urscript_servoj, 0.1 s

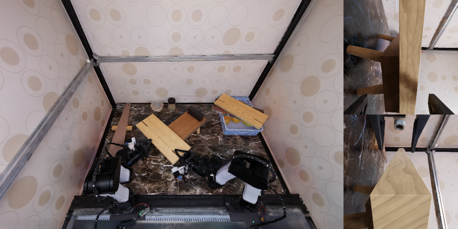R joints 59 105 24 81 9 -90, 236 47 140, 63 77 0, 0 1 100, 19. L joints 4 89 5 79 49 -85, 293 205 130, 72 -69 -6, 4 -5 100, 69. Camera -121 74 891, 65 0 -76, -1 -100 -1
servoj([1.0303, 1.8246, 0.4117, 1.4167, 0.1497, -1.5782]) # right
rq_move(204) # right
servoj([0.0732, 1.5547, 0.0835, 1.3706, 0.8530, -1.4888]) # left
rq_move(70) # left

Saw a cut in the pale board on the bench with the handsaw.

servoj([1.0303, 1.8224, 0.4119, 1.4134, 0.1498, -1.5782]) # right
rq_move(255) # right
servoj([0.2166, 1.4088, 0.1372, 1.0427, 0.7988, -1.1964]) # left
rq_move(69) # left
